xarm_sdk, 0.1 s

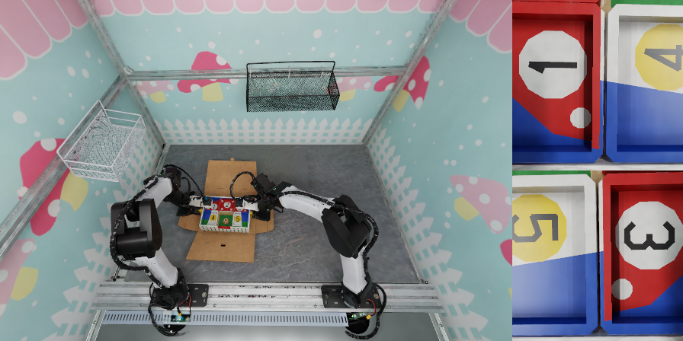R 297 42 40, 4 43 -90, 100 -4 2, 12. L 307 283 45, 0 -39 -92, -100 4 -2, 12. Camera -89 23 881, 59 1 -80, 1 -100 -1
right.set_servo_cartesian([296.5, 42.3, 40.5, 178.7, -25.5, 88.0])
right.set_gripper_position(109)
left.set_servo_cartesian([307.1, 283.4, 44.5, -178.6, -22.6, -93.1])
left.set_gripper_position(108)

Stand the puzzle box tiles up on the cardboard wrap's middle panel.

right.set_servo_cartesian([294.8, 39.8, 30.3, 180.0, -24.7, 87.5])
right.set_gripper_position(0)
left.set_servo_cartesian([304.4, 278.6, 29.2, -180.0, -24.3, -92.5])
left.set_gripper_position(0)
